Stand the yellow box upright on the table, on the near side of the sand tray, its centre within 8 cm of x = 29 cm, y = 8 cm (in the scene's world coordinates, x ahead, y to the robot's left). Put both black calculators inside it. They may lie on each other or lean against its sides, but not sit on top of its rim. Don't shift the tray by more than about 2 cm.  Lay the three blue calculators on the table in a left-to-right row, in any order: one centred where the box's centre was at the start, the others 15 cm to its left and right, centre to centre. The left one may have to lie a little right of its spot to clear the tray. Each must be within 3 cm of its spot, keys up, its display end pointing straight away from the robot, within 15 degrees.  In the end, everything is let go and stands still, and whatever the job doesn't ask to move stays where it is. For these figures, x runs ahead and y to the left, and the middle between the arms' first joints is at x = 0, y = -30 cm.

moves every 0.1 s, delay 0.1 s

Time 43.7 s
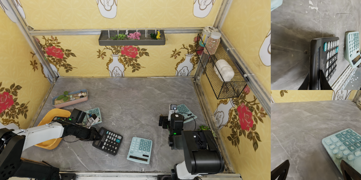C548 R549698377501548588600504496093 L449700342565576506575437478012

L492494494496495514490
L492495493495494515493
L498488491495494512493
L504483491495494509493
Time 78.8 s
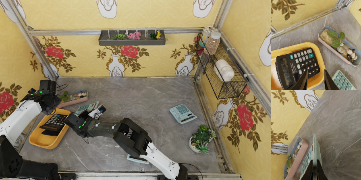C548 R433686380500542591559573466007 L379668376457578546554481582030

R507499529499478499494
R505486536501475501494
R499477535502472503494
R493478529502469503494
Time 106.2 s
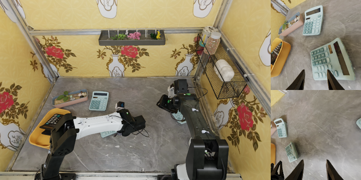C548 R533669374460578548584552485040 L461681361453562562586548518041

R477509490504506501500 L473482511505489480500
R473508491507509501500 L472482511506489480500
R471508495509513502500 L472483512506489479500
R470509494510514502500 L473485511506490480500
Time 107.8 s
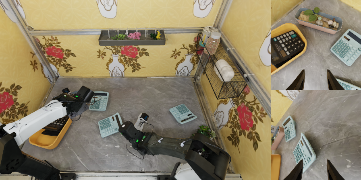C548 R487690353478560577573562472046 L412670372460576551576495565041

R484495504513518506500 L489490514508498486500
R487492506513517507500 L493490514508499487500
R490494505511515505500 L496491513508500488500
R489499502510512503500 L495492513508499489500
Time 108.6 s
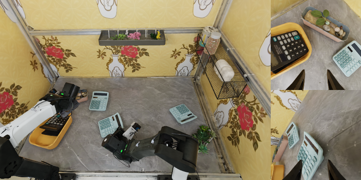C548 R478693352490548587563571468046 L403671375466579550567483572041

R495500501507507500500 L499489511508501492500
R496501500506507499500 L499489511508500492500
R498501500506506498500 L501488511508501493500
R499499501505505498500 L503487511508502494500
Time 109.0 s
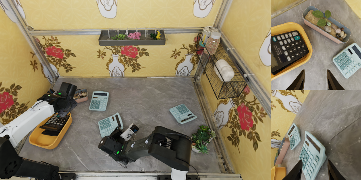C548 R475694352492546589559574467046 L401671375467580550564481574041

R502498501505504497500 L505487510508502495500
R503498501504503496500 L504487509508502495500
R503499501504503496500 L504487509507502495500
R502499500504503496500 L504487509507502496500
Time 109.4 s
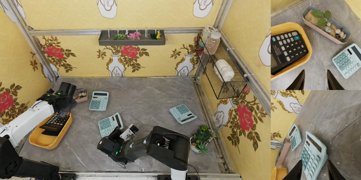C548 R475694352493544589559574468046 L401671376468580551564479574041

R502500500503502496500 L504489509506502497500
R502499500502502497500 L503492507505502498500
R503499501 L502495505503502498500
L501496503
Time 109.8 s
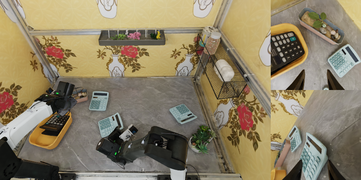C548 R475694352496542591560573468046 L402668378472578555565473571041

hold
hold
hold
hold
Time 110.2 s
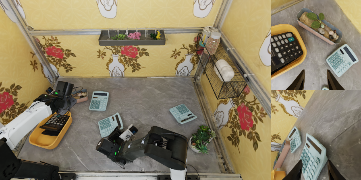C548 R476694352497542591561573468046 L402668378472578556565473571041

hold
R501514505500499501500
R502527511500498500500
R503531517
R502527521
R496513522499497503500
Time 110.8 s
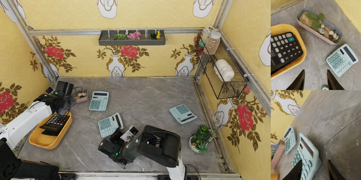C548 R477702356499542591563571468046 L402668378472578556565473571041

R492507521500497504500
R494506516499496503500
R495508513499496502500
R497506507499496502500
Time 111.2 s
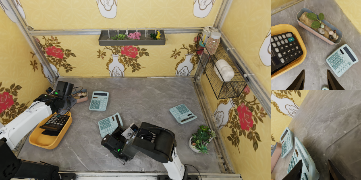C548 R477705361498542591562572468046 L402668378472578556565472571041

R499506503500497502500
R499504501499497502471
R500504501499498501471
R498499498499498501468
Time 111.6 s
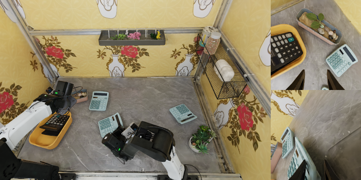C548 R476705362496541591560574470019 L402668378473578556565472571041

R498496495498498499481
R498494491497497496485
R499493487495497494487
R497491485495497493489
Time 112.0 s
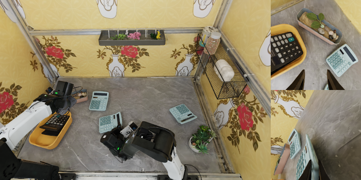C548 R473699362494537593555579472010 L402668378472578556565473571041

R495490484494497493491
R494488486494498493492
R492485488495498494493
R495476491496498495493
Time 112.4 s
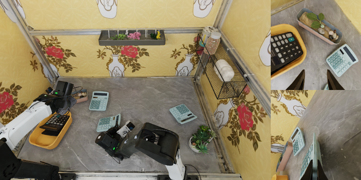C548 R470695359495540591559575470008 L402668378472578556565473571041

R499467494498498497493
R502470497
R500476499
R498484500500499503493
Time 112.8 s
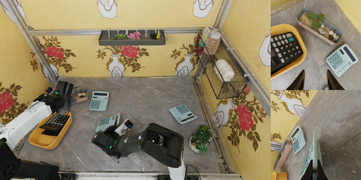C548 R470689358497543590563571469008 L402668378472578556565473571041

R497488500500499503493
R495487501500499504493
R495486501501499505493
R496488501501500505493
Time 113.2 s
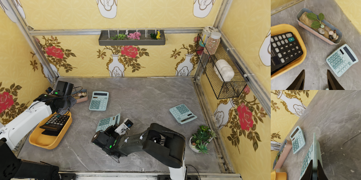C548 R470688358496543590563571468008 L402668378472578556565473571041

R497494501501500503493
R498499501
hold
hold
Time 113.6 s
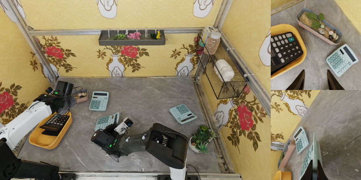C548 R469686358495542590561573469008 L402668378472578556565473571041

hold
hold
hold
R503497514500494499493
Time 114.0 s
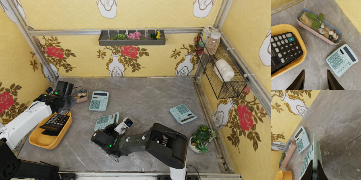C548 R469686358495542591561573469008 L402668378472578556565473571041

R505492527500487499493
R506492526500488499493
R506489531500483499493
R499488532500478500493
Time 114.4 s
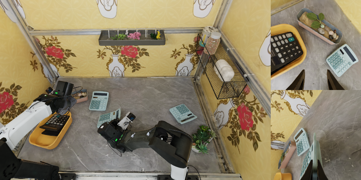C548 R472684366488543590564573474008 L402668378472578556565473571041

R496492524500479500493
R498492529501477500493
R495492530501474501493
R493493520501477501493
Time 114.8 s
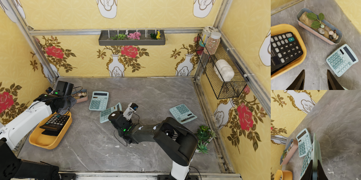C548 R474683377473545585568572484008 L402668378472578556565473571041

R496492525501476501493
R493492527501472501493
R489492519501476502493
R491491527502475503493
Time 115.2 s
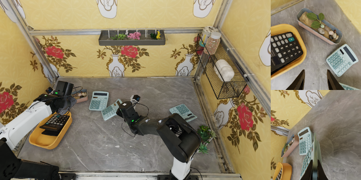C548 R479682387459546579570571495008 L402668378472578556565473571041

R489495527502472502493
R489498533501468502493
R495499537501468501493
R495501533500466501493
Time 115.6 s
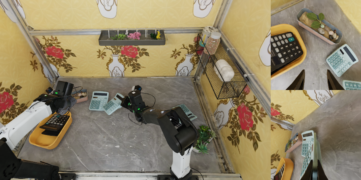C548 R480680401443544569569572510008 L402668378472578556565473571041

R493504528499464501493
R493508524498463501493
R495511521497463500493
R497514519497463500493
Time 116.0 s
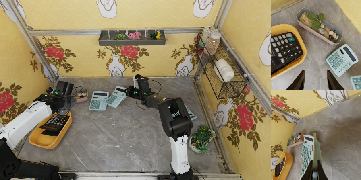C548 R481679416427544552564571530008 L402668378472578556565473571041

R498517516496464500493
R499522512494465501493
R501527508493465501493
R500534494491473501493
